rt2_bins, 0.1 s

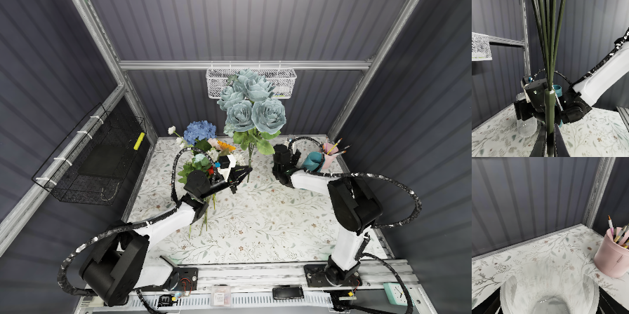R 509 -214 162, 86 -46 -23, -47 -88 2, 73. L 297 8 293, 37 -92 16, -93 -37 1, 7. Camera -51 59 790, 63 -1 -78, -2 -100 0

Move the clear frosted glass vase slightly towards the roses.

0 127 128 134 128 129 129 168 128 128 128 128 128 128 255
